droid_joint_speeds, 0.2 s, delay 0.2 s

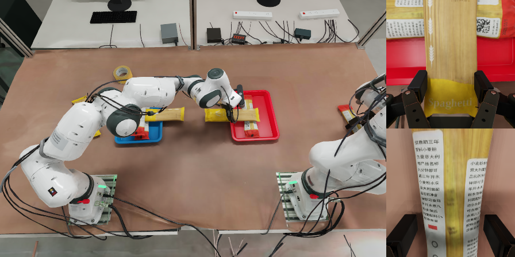R joints -30 22 -18 -137 16 158 -67, 323 -904 11, 0 0 -100, 13 -99 0, 82. L joints -46 59 -19 -68 5 141 33, 398 -208 53, -3 -34 -94, -100 1 3, 67. Camera -184 5 1073, 44 1 -90, -2 -100 -2

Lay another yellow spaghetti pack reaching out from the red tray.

[0.00, 0.00, 0.00, 0.00, 0.00, 0.00, 0.00, 0.00, -0.02, 0.08, 0.02, 0.08, 0.02, -0.02, -0.01, 0.68]
